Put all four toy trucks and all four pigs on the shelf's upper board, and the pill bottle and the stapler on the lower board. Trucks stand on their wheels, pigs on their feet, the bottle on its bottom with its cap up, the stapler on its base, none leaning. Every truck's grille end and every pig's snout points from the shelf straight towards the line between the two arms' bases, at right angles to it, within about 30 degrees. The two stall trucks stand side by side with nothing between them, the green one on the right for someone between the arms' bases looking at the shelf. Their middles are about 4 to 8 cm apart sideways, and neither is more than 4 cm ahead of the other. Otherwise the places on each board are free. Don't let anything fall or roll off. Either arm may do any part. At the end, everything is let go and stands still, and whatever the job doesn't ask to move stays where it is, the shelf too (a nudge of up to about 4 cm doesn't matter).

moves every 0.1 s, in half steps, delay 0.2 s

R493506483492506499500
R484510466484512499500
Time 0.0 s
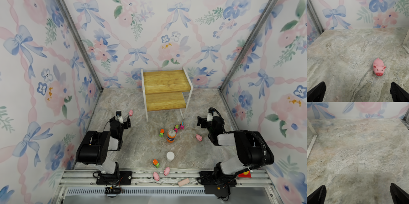C551 R595707375500543590600500500093 L441703374493529596600507506093

R460496448482514499493
R442480438484516501493
R432470427487518505476
R431470421487520505479
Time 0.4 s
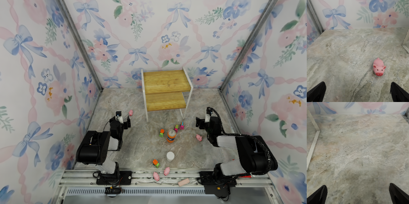C551 R591707372502547588600499499090 L441703374493529596600507506093

R434466417489520506481
R434456419491518506492
R437442422497518507500
R437434424501516508500
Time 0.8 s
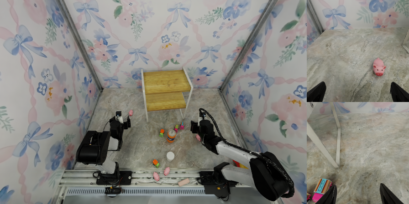C551 R572699359499550587600502500061 L441703374493529596600507506093

R441442421501514506500
R444450419503512504500
R444460415502510500500
R443468413504508497500
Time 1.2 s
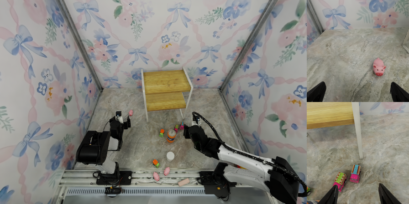C551 R556689346494550587600506504059 L441703374493529596600507506093

R441484409505504493500
R442494407508500490500
R444504405510498488500
R444506405512498488500
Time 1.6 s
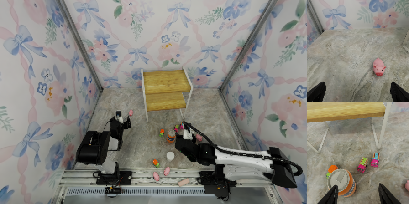C551 R540686330487550585599506512059 L441703374493529596600507506093

R443508403514498489500
R443510403517496491500
R447514402517496493500
R447516402517496495500
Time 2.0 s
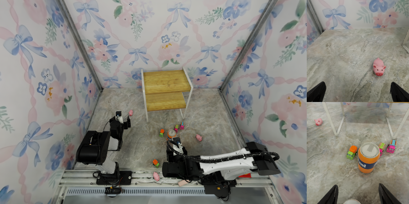C551 R525690311482551584598500521059 L441703374493529596600507506093

R448524404518496497500
R450530407518496499500
R461532422518498501500
R468528435519500503500
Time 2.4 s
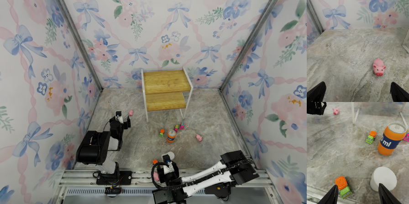C551 R512697292477550584596497528059 L441703374493529596600507506093

R475518454517500505500
R479512465515500505500
R493498485514500501500
R502488498516500499500
